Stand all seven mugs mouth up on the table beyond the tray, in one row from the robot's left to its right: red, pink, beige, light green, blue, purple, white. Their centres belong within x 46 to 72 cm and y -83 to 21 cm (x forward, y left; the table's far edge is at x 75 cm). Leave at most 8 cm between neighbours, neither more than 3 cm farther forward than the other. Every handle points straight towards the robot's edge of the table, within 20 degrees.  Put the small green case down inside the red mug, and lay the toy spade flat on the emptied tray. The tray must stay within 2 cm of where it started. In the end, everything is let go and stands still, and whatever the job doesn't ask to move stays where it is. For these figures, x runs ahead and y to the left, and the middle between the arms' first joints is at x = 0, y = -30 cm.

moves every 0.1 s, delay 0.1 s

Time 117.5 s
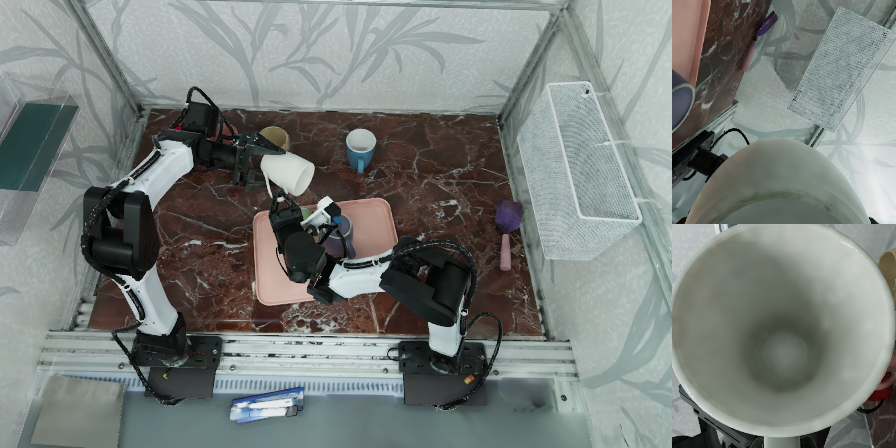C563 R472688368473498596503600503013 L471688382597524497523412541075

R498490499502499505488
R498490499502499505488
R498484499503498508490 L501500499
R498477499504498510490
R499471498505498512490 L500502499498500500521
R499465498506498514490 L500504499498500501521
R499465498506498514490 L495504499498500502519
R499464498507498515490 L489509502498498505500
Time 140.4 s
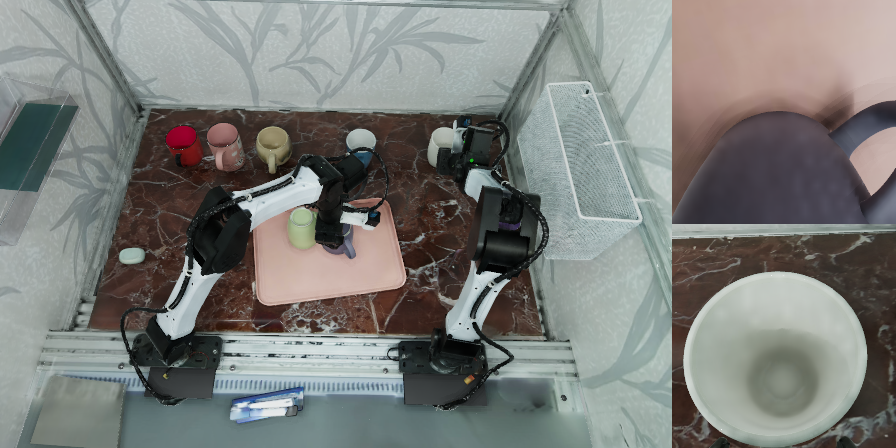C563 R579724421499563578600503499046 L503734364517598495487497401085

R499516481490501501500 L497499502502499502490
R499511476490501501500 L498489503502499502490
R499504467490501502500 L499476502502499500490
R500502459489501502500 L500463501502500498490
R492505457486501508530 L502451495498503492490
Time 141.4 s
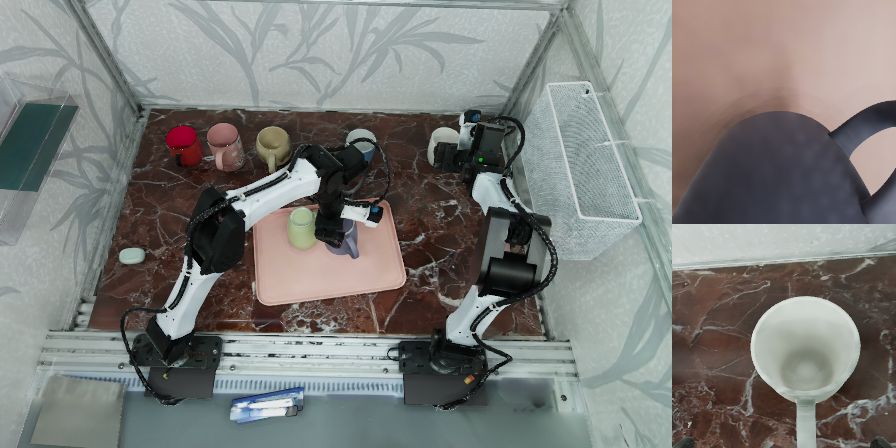C563 R574710413490561579599515501076 L505723360527595484480489403085

R472514468480503525500 L504436507498506467490
R470508470481503526500 L505438515501504465490
R469505472481502526500 L506441520504503464490
R467503473481501525500 L506444529508501465490
R466502474481501525500 L505445535512500466490
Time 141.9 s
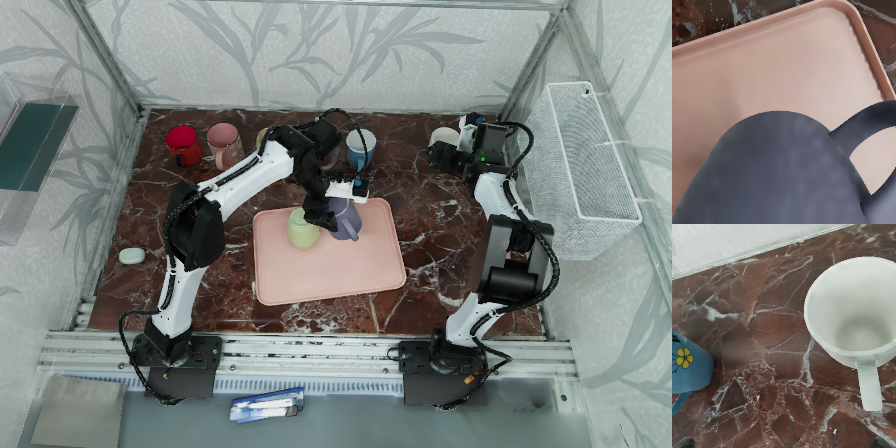C563 R567705409475561575591541498076 L504711367554581479476491403085

R472506476482501520500 L505450529512500472490
R473506476482501519500 L503449531514499474490
R474506477482501518500 L502448534516498474490
R474506477482500517500 L501448533516498475490
R474503477483500517500 L497447539518495476490
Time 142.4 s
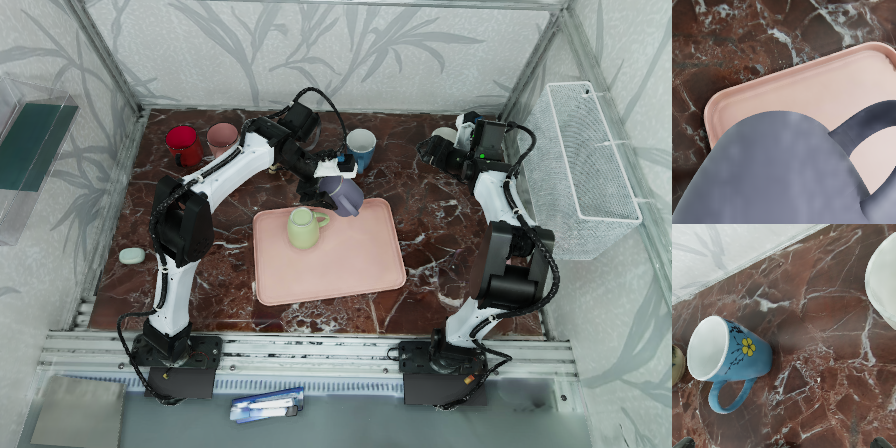C563 R558700406462559571581558495076 L503706380572569489481504402085

R474502477482500518500 L495445543520494477490
R474502478482500517500 L495445542520494478490
R473501478482499518500 L495442544521493478490
R473501478482499518500 L495441545522492478490
R475501478482499517500 L495443543521492479490
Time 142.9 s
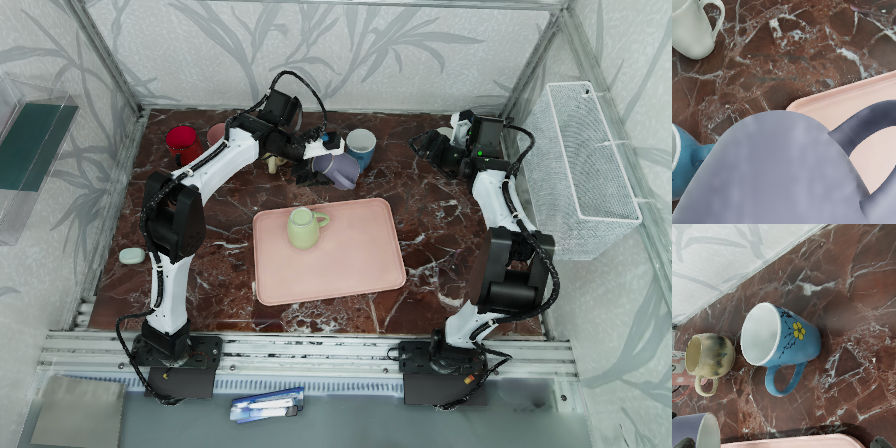C563 R551694403450554567569572493076 L500702396582557506494519402085

R474500479481499517500 L495442544522491479490
R473498479481499518500 L495441547523490479490
R476500480481499516500 L496445542522491480490
R475498479480499518500 L498446543522490478490
R473496480479499520500 L500449544522489477490
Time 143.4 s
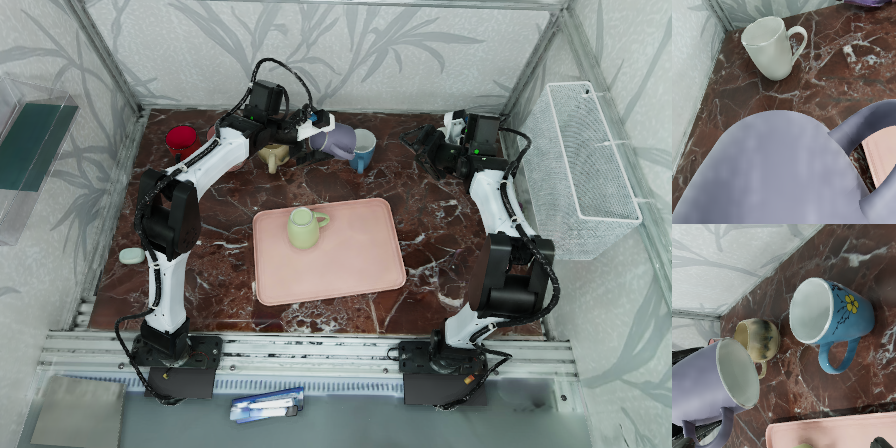C563 R544688400439548563555583490076 L498694410588541525511533406085

R471493480478498522500 L506454539521490474490
R471491481478498522500 L510458534519490473490
R472489482479497522500 L515462520516494471490
R473488483479497522500 L519461509514497470490
R474488484479496522500 L518461492512502469490
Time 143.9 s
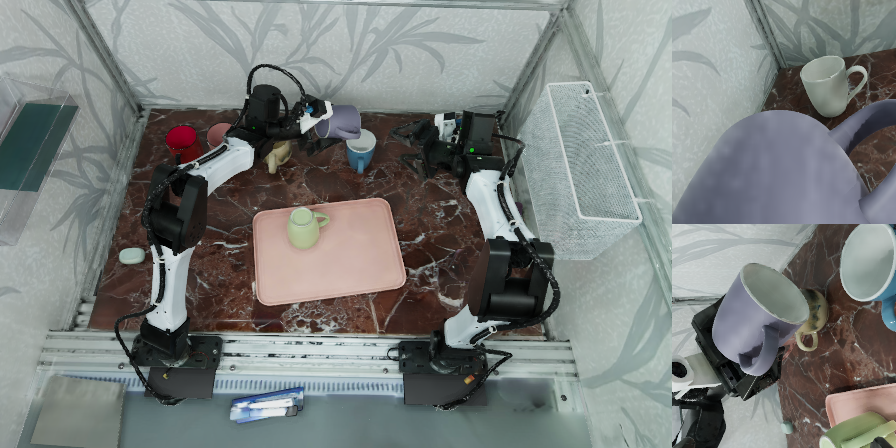C563 R535680397426539555533592480076 L502695420592518536528533410085

R475489485478495521500 L518461478510507469490
R481496488480496515500 L511457479511507475490
R483500489481497512500 L498455481511507477490
R485502491483497510500 L487454483510505480490
R486503492484497510500 L482458483510505481490
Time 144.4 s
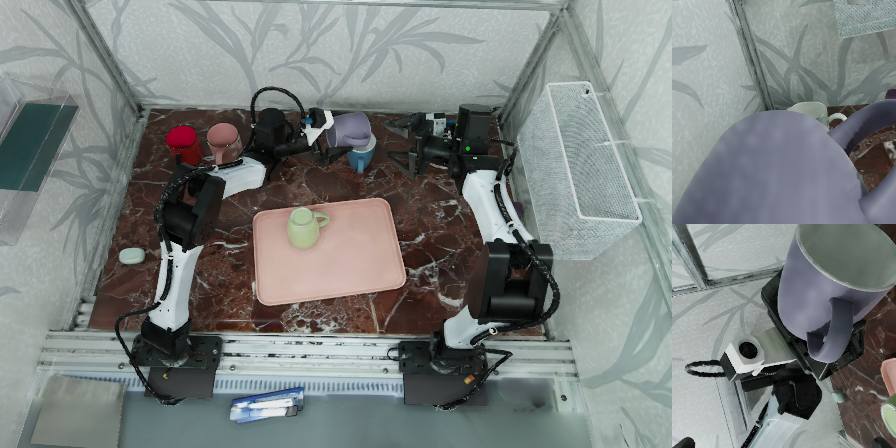C563 R528674395417529548517594471076 L508696413596498528528522407085

R488505493485497508500 L482462485509504484490
R489509494485498506500 L480460490510502486490
R490513495486498504500 L479462494510500488490
R490515497486499503500 L480466495510499489490
R490517498487499502500 L481467496510499490490
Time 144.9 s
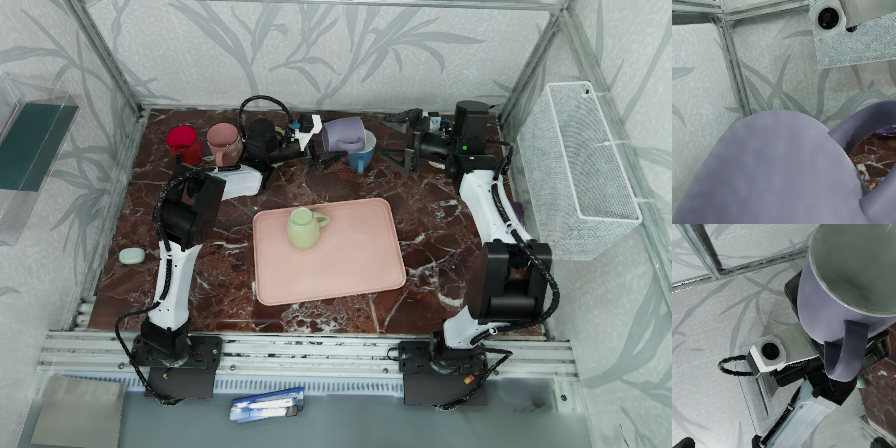C563 R525671394414525545511594469076 L504695409597490522524516404085

R490518498487499502500 L482467496510499490490
R491520499487499501500 L481469496509499491490
R493521499487500501500 L484471497509498492490
R495522499487500500500 L486473499509497493490
R496523499487500500500 L488472500510496494490
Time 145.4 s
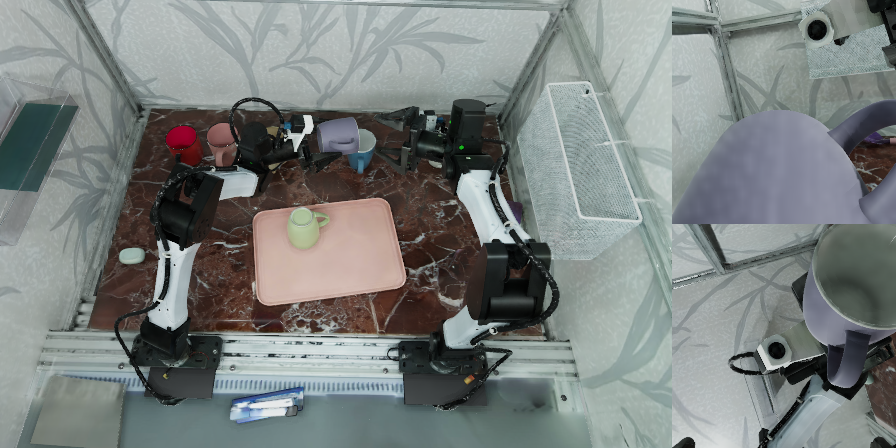C563 R523669394413523544509595469076 L502693407597487519521515403085

R496524499486500500500 L489473500510496494490
R496524499487500500500 L489473501510496494490
R497524499487500500500 L489473501510496494490
R497525499487500499500 L489473502510495494490
R496525498486500499500 L490474502510495494490
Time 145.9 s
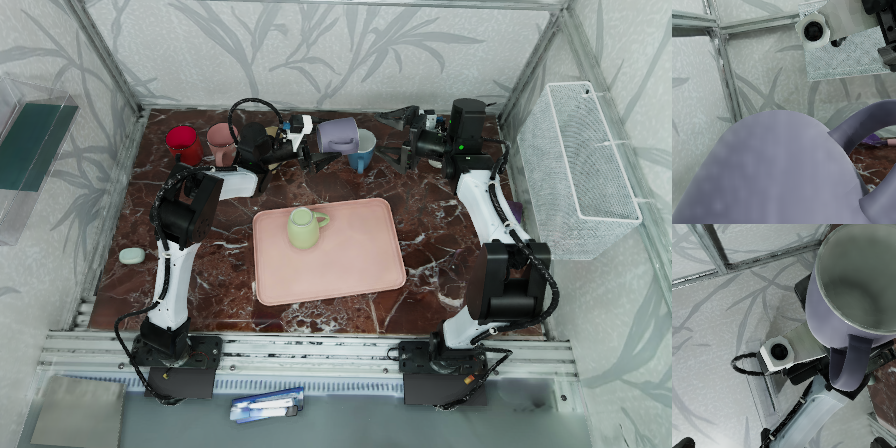C563 R523669394413523545509595469076 L502693407597486519521515403085

R496526498486500499500 L489474502509495494490
R497526498486500499500 L489474502509495495490
R497526499486500499500 L489474502509495495490
R497526499486500499500 L489474502509495495490
R497526499486500499500 L490474502509495495490
R497526499486500499500 L490474502509495495490
R497526499486500499500 L490473502509495495490
R497525499487500499500 L491472502510496494490
R498520499489500499500 L491472502510496494490
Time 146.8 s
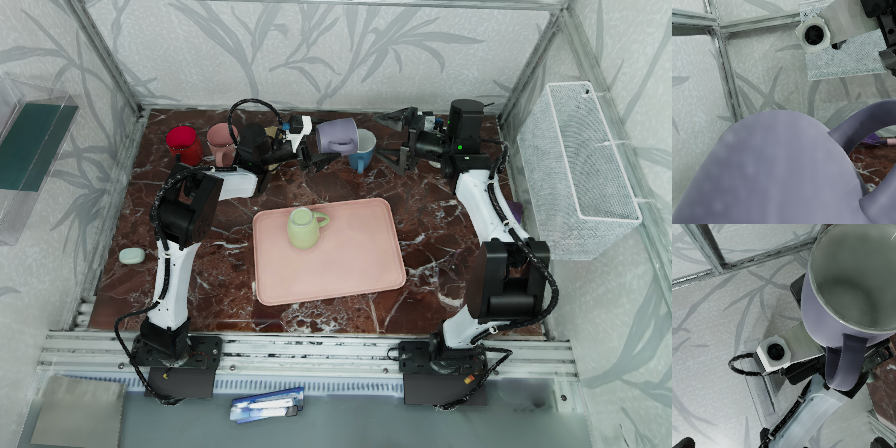C563 R522672394413525543509593465076 L501694407597486519521514403085

R500513498492501500500 L491472502510496495490
R501508498494501500500 L492474502509496495490
R501508498495501500500 L492475502509496495490
R501507498495501500500 L492474502509496495490
R501508498495501500500 L492474502509496495490
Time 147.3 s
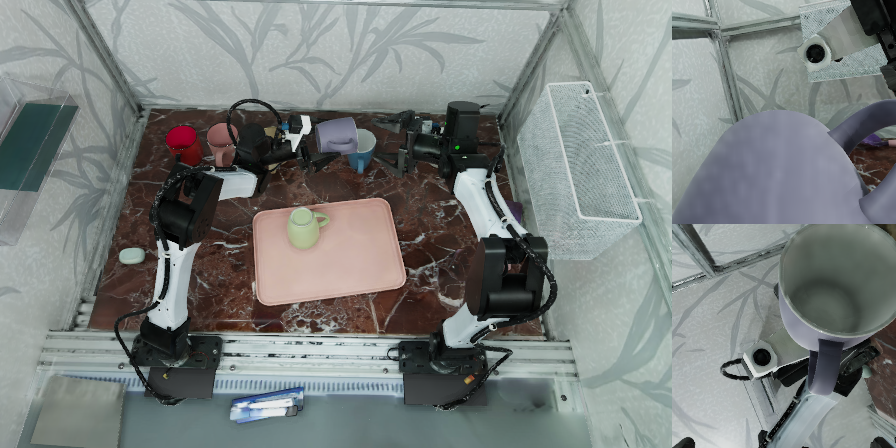C563 R522673394413526542509592462076 L501693407597485519521515403085

R501508498495501500500 L492474502509496495490
R501507498495501499500 L492475502509496495490
R501508498495501499500 L492475502509496495490
R501507498496501499500 L493476502508496495490
R501507499496501499500 L494477502507496496490
R501507499496501499500 L494478501507496496490
R501507499496501499500 L494478501507496496490
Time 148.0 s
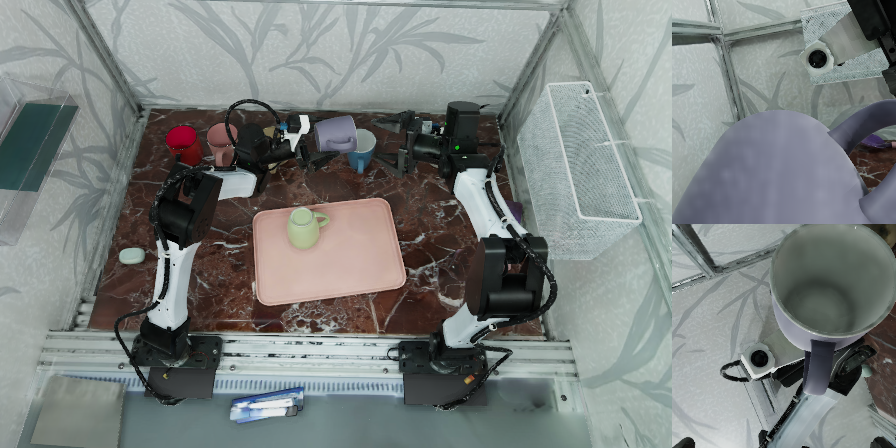C563 R522673394413526542509592462076 L500692407597484519522517404085

R501509499494501499500 L494478501507497496490
R501515498491500497500 L494479501507497496490
R502519498488500495500 L495479501507497496490
R502519498488500494500 L495479501507497496490
R501516497491500495500 L495479501506497496490
R501512496493500496500 L495479501506497496490
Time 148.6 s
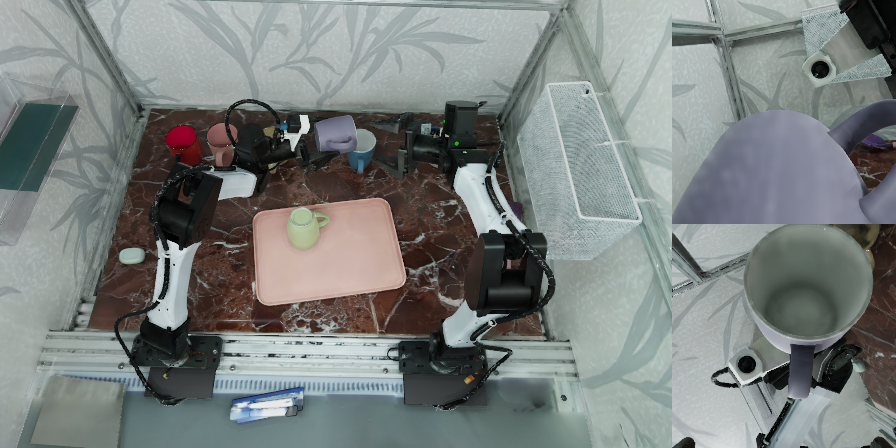C563 R522677394414532539512588453076 L500692407597484520522517404085

R501509497496500497500 L494479501506497496490
R501507499497501498500 L494479501507497496490
R501506500 L494479501507497496490
R501506500 L495479501507497496490
R501506500 L495479501507497496490
R501506499 L495479501507497496490
R501506499 L495479501507497496490
R500505499 L495479501507497496490
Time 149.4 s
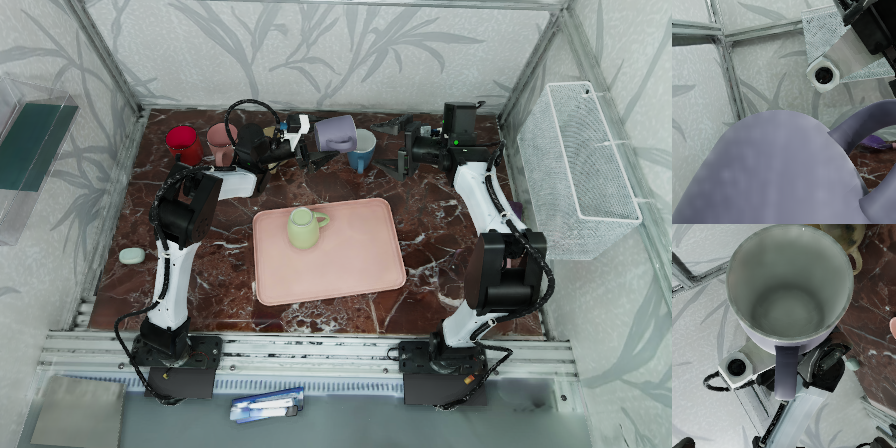C563 R523678393414534538513587452076 L500692407597484520522517404085

R500505499 L495479501507497496490
R500505499 L495481501506497497490
R500505499 L496484500504497498490
R500505499 L497487500503498498490
R500505499 L498488499
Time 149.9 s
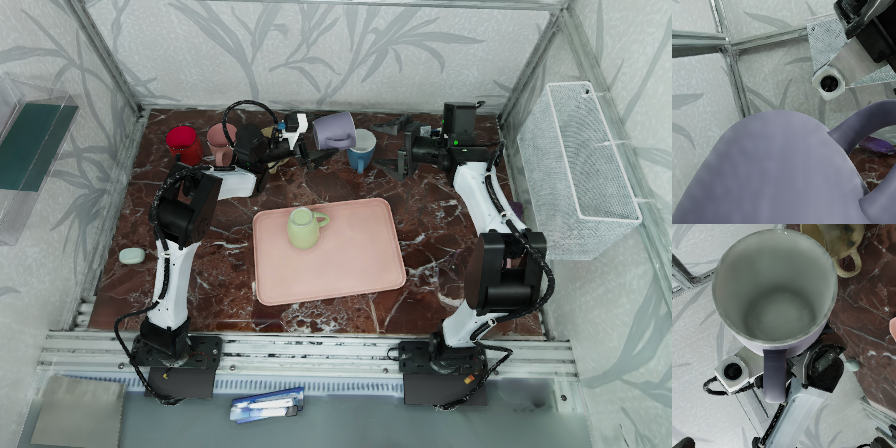C563 R522678393414535538513586451076 L500690408596481521525519405085

R500504499 L498488498
R501503499 L498489498
R501503499 L498489498
R500503499 L499490498
R500502500 L499490498
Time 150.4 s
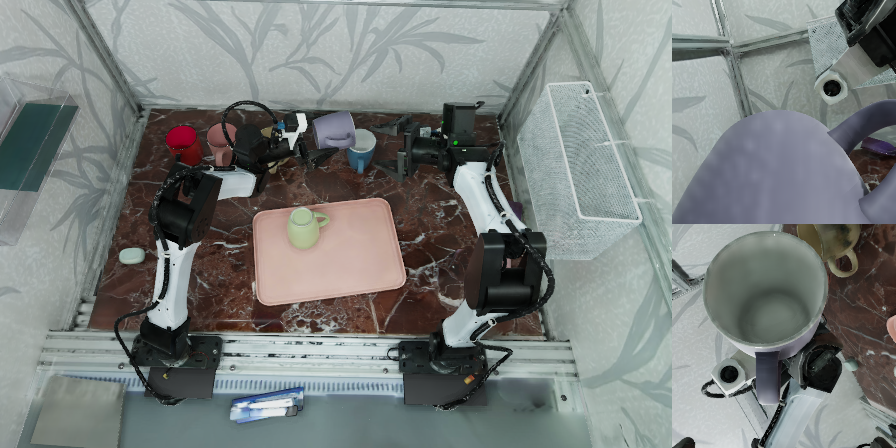C563 R523679393415536538513586450076 L500689408596480521525520405085

R500502500 L499490498
R500502500 L499490498
R500502500 L498490498
R500502500 L499491498
R500502500 L499492499
R501502500 L499495500
L499496500
L499497500
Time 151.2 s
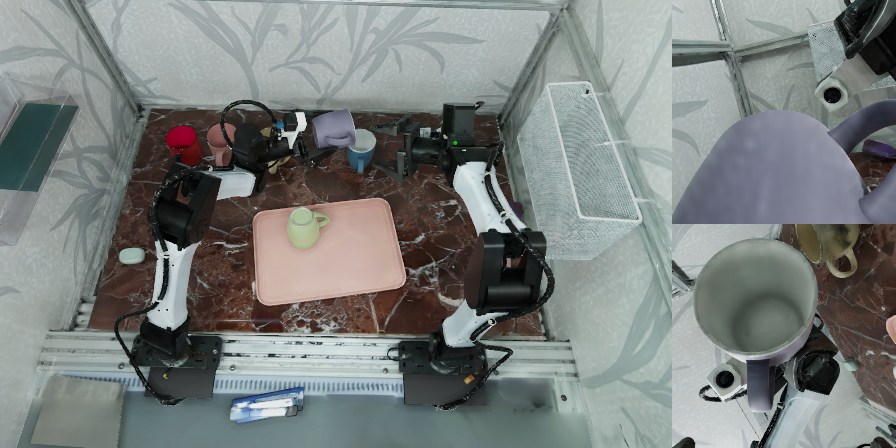C563 R523679393415536538514585450076 L499688407596480521525521406085

L500497500
L499497500
R496495498501502498500 L499497500
R493490497502504497500 L500497500
R481488500503506496500 L500497500
R472485503504508496500 L499497500
R470488509505507497500 L500497500
R472493514504506499500 L500498500
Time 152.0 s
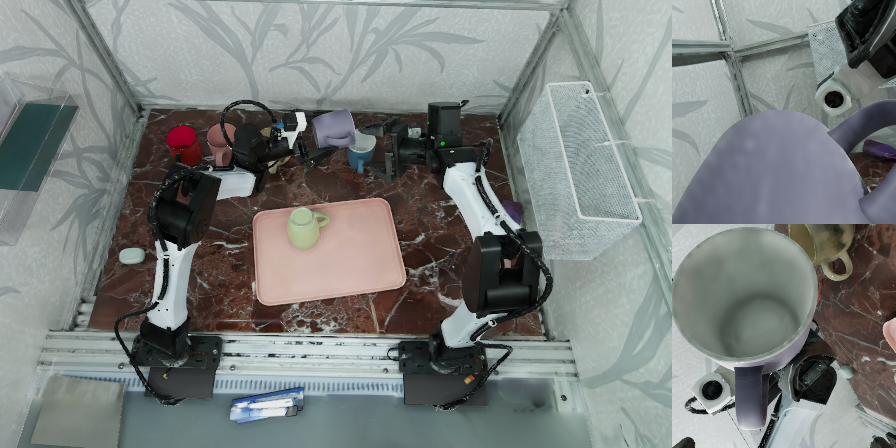C563 R513680393418541539518585450076 L499688407596480521525521406085

R480496518504506500500 L500498500
R482499520503505501500
R485498519503504502500
R486493517504504502500
R491488513504503502460
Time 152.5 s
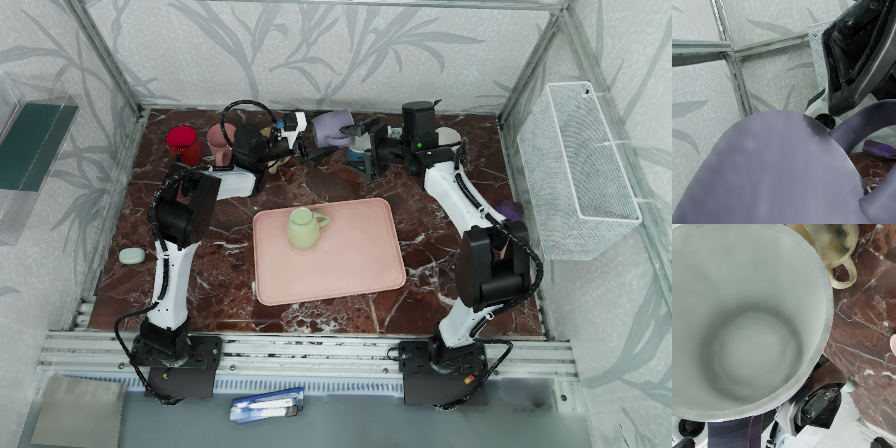C563 R506684397420543541518584448076 L499688407596480521526521406085

R495485510505503502460
R498485508504502502460
R500491505502502502464 L500498500
R500494503500502502473 L500498500
R501500501498502501487 L499498502
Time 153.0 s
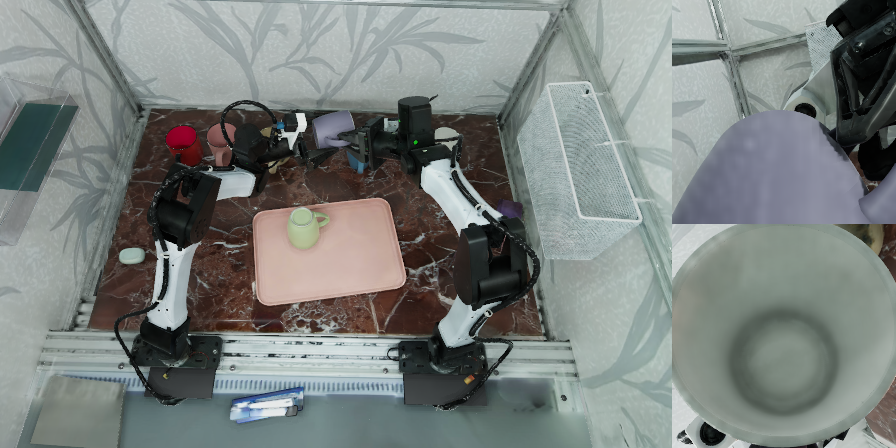C563 R504681399419539544517587453014 L499688407596480520525521405085

R501499501498502501487 L499497501
R501500501498502501487 L499497501
R500492502501501502490 L499498501
R499484502504501503490 L499498501
R498477503508500504490 L499501502499499500514
R497469503511499505490 L500505502498499500511
R501469507513501502490 L491509500497500501510
R503469511516502500490 L483520497494501503500
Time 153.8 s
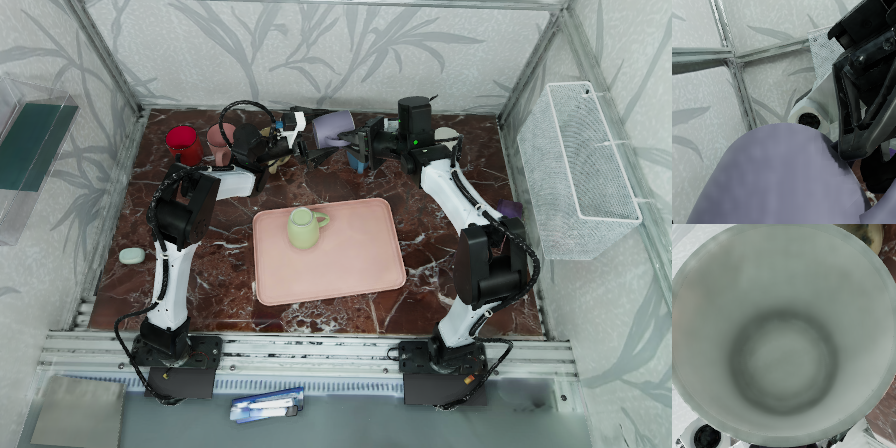C563 R505681399420540545517587453014 L499684407595476521527525407093

R509470518521504495490 L474532495491502504500
R515469524526505491490 L469536494490502504500
R522468531529506487490 L473531491487502506500
R526467536531507485490 L479525487484502508500
R532466540531508483490 L491519487480501510500
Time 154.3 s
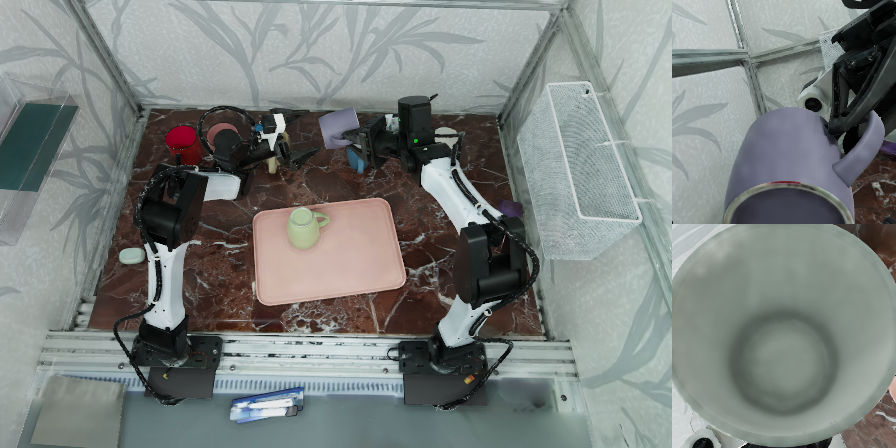C563 R509683404428545553528588463014 L486686405594478526531522407093

R535467541531509481490 L499519491476500512500
R536467541530509480490 L504527496472498515500
R538467540529508479490 L505538499469496517500
R539465539529508479490 L505546500468495518500
R540463538529507478490 L506548498468495519500
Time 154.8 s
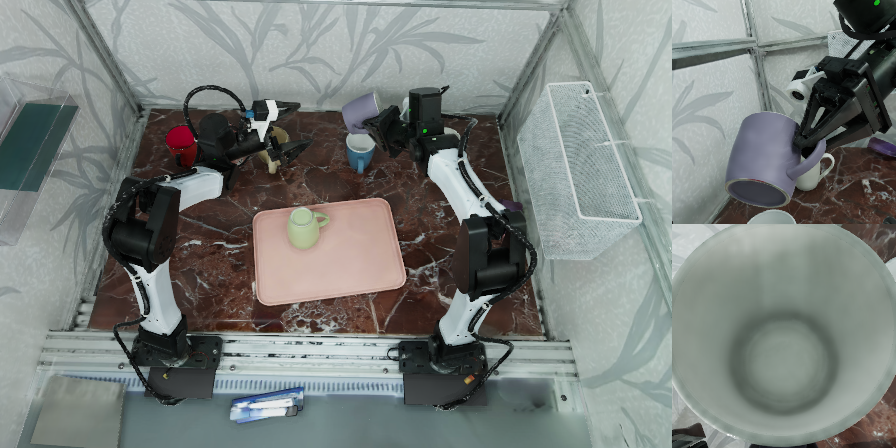C563 R523685415447552567549583475014 L483676403593491535536512407093

R540461536529507478490 L507547494469495520500
R539459535529506477490 L507541491471496521500
R537460532528505476490 L504535487473496522500
R535460531528504476490 L502534484473496523500
R532464528526503475490 L500538478472496524500
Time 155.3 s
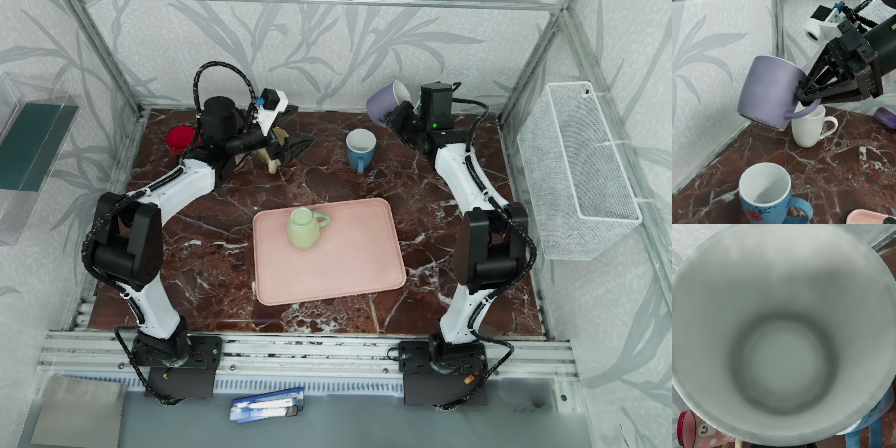C563 R536688422467555577571568483014 L483676402588516545545500411093

R530466526525502475490 L499542473471496525500
R525472523523501474490 L497545468470496527500
R523479521521500474490 L495545464470496527500
R519490517517499474490 L494546461470496528500
R516502513512498474490 L493548457470496528500
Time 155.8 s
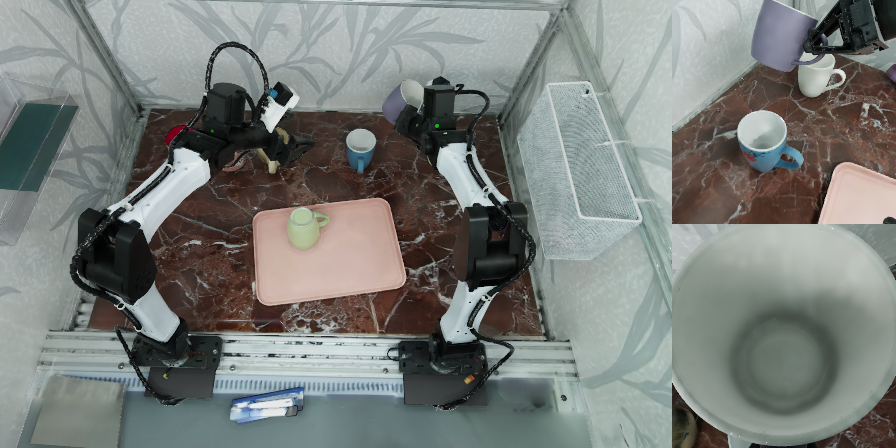C563 R544693425482557580590543490014 L482676396576545548555495417093

R512510509509497475490 L493549457470496527500
R507512506507496477490 L492550456471496526500
R503503507508497483490 L492547462474498521500
R502502507507497485490 L493547464475497520500
R503504506506497486490 L494547465475497520500
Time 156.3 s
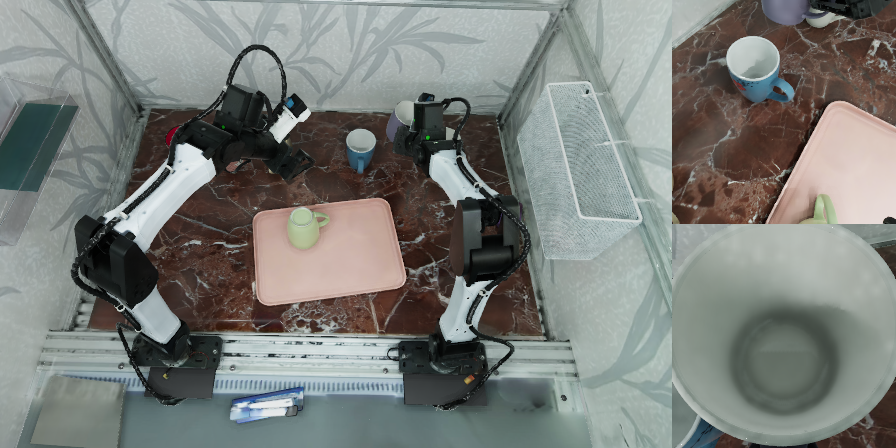C563 R546709421493567574598516494014 L481681386559568543563495422093

R504506505505497487490 L496545466475497519500
R504512505504497488490 L497550463474497521500
R503517505504498490490 L495557460471496524500
R502505508507499493490 L495554464474497521500
R500500513510500496490 L493553462474496523500
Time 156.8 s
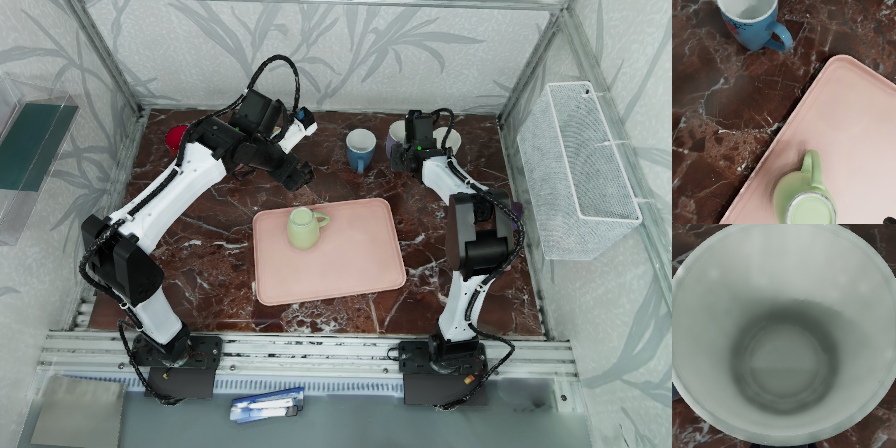C563 R547725416500576565600501500014 L481686378544582536568496427093

R499494520513501499490 L490552460474495525500
R499491524515502501490 L491553458473496527500
R499492523515502501490 L490556456473496529500
R499491518512502501490 L488559463476497525500
R500488516511502501490 L487556470479498520500
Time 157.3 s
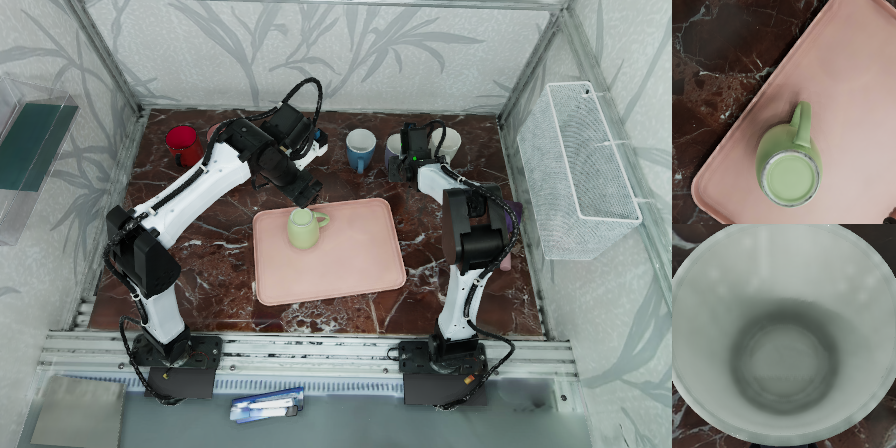C563 R547731416501576565600499501014 L482695370524594525573500431093

R500489513508502501490 L488549477483499515500
R500493509506502501490 L489543478484500513500
R500496506505501500490 L491538479484501511500
R501499504503501500490 L494534480485501510500
R501499504503501500490 L494534480485502510500
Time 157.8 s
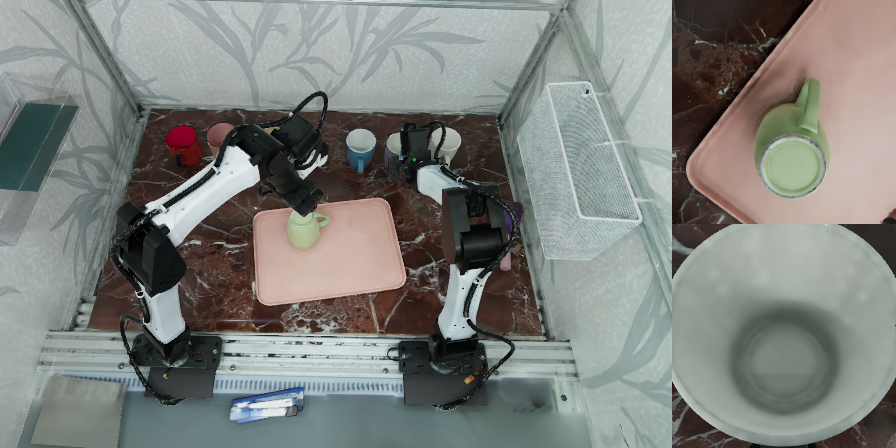C563 R547732416500575566600499501014 L480698369519595524575502433093

R501501502 L494534480485502510500
R501504501501502500490 L494534480485502510500
R501506499500502500490 L494533480485502509500
R501508497498502500490 L494533480485502509500
R502509497 L494533480485502509500
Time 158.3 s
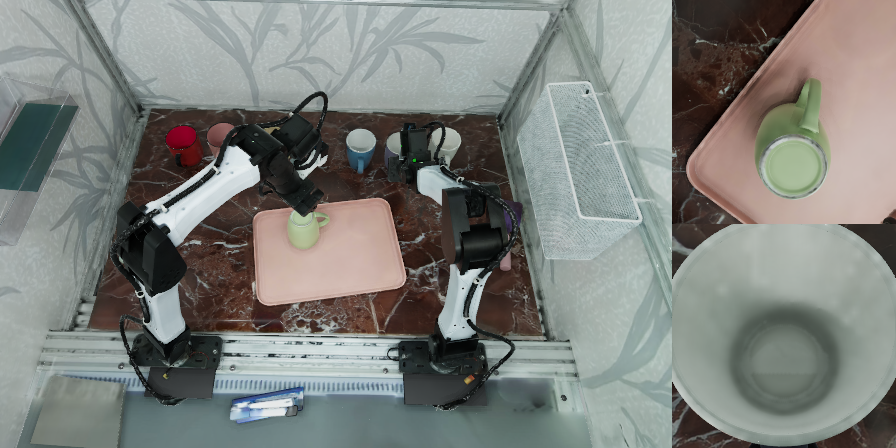C563 R547732416500575566600499501014 L480699369518595524575502434093

R502509497 L494533480485502509500
R501509497 L494533480485502509500
R502509497 L494531480486502509500
R502509497 L494521482489502507500
R501509497 L495509486493501504500
R502509497 L496502490495501502500
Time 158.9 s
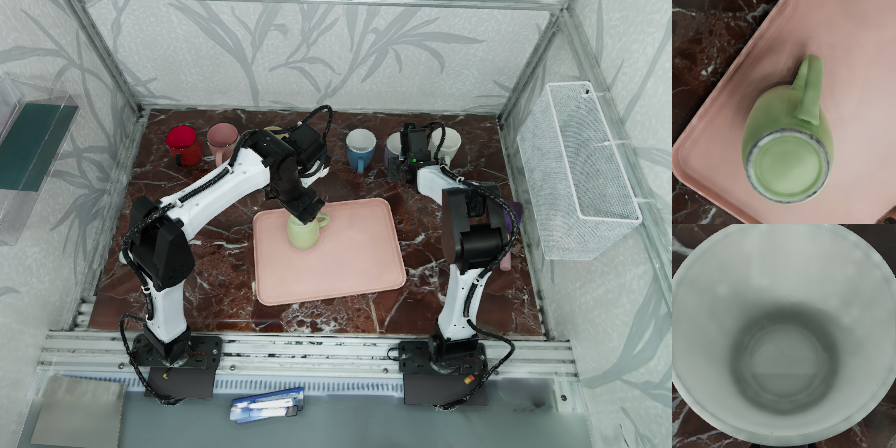C563 R547732416500575566600499501014 L480706367512598515574501433093

R502509497 L496502491495501502500
R502509497 L496502491496501502500
R501509497 L496501492496501502500
R501509497 L496502492496500502500
R501508497 L496501492496501502500
R502508496 L496501492496501502500
R502508496 L496501492496501502500
R501508496 L496501492496500502500
R501508496 L497501493496500502500
R501509496 L497501493496501502500
R502508496 L497501493496501502500
R502508496 L497501493497501502500
R502509496 L497501493497501502500
R502508496 L497501493497501502500
R502508496 L497501493497501502500
R501508496 L497501493496501502500
R502508496 L497501494497501501500
R502508496 L498501495497500501500
R502508496 L498501495
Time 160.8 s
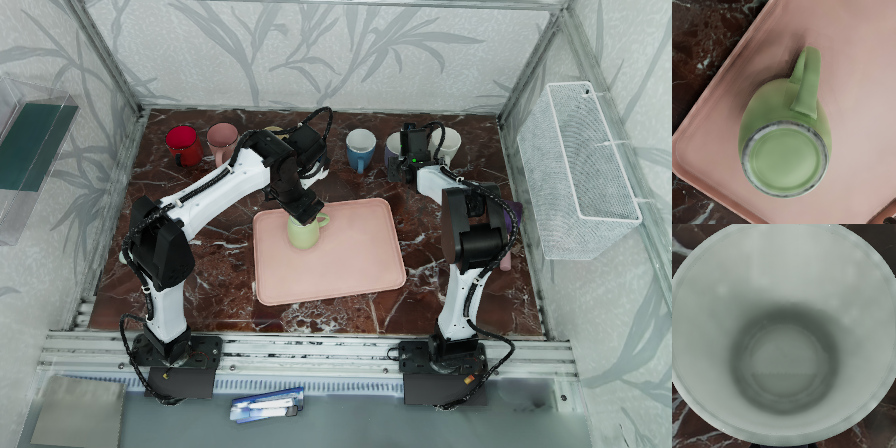C563 R547732417501575567600499501014 L479707366511598514574501433094

R502508496 L498501495
R501506496 L499510494497501501500
R501503496 L499519492496501502500
R502503496 L500531492496501502500
R502503496 L503535496
R502503496 L505537500
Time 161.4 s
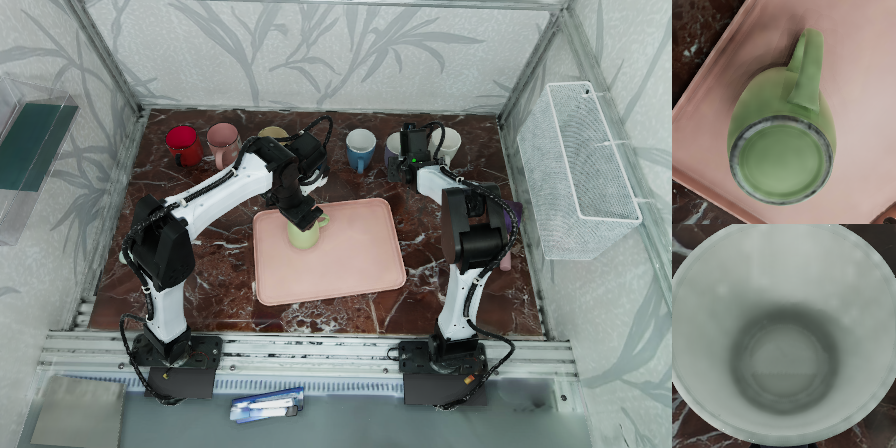C563 R547732417501575567600499501014 L478714363508599510573501432094

R502503496 L507537504
R502503496 L508534505
R501503496 L508530506
R502503497 L507524505
R502503497 L506520504
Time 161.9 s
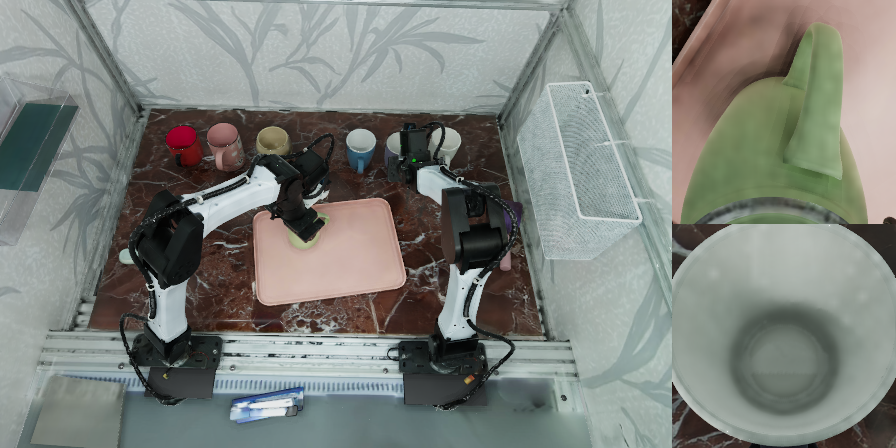C563 R547732417501575567600499500014 L479727364508599510573501432094

R502503497498500499533 L504513502500500499460
R502503497498500499533 L503508500499500499460
R501502498499500500525 L501504499499500500460
R500497501 L502504498498500500460
R500494504 L502504498499500500460
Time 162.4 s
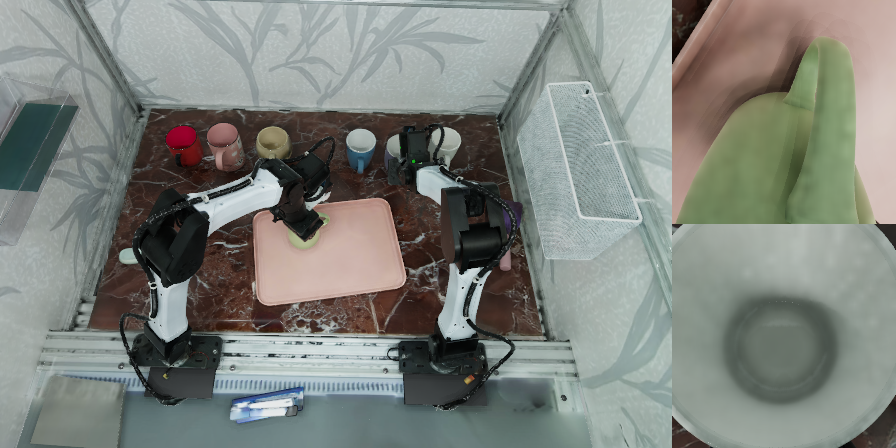C563 R548734414502577563600498500046 L480729365509599511573501432076

R499493505503500501500 L501504498499500500460
R499485500503500501500 L502494499
R499478494503500501500 L503484500499500499490
R498465484503500502531 L504470505502502494490
R495450478504500504531 L506457512505503489490
